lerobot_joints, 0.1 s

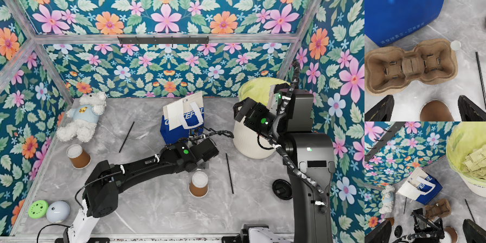R joints 0 67 102 -67 -14 33, 293 -261 417, 81 23 -54, -13 -82 -55, 91. L joints -62 124 110 -51 -27 -52, 309 -109 122, 56 -11 -82, -9 -99 6, 84. Camera -113 -57 895, 62 -1 -78, -1 -100 0
{"right_j1.pos": 0.3, "right_j2.pos": 66.8, "right_j3.pos": 102.1, "right_j4.pos": -66.9, "right_j5.pos": -13.9, "right_j6.pos": 32.9, "right_grip.pos": 100, "left_j1.pos": -61.8, "left_j2.pos": 123.8, "left_j3.pos": 109.9, "left_j4.pos": -51.4, "left_j5.pos": -26.6, "left_j6.pos": -52.0, "left_grip.pos": 93}

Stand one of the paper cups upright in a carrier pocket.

{"right_j1.pos": 0.3, "right_j2.pos": 66.8, "right_j3.pos": 102.1, "right_j4.pos": -66.9, "right_j5.pos": -13.9, "right_j6.pos": 32.9, "right_grip.pos": 100, "left_j1.pos": -65.1, "left_j2.pos": 119.9, "left_j3.pos": 111.2, "left_j4.pos": -60.6, "left_j5.pos": -19.2, "left_j6.pos": -44.0, "left_grip.pos": 93}
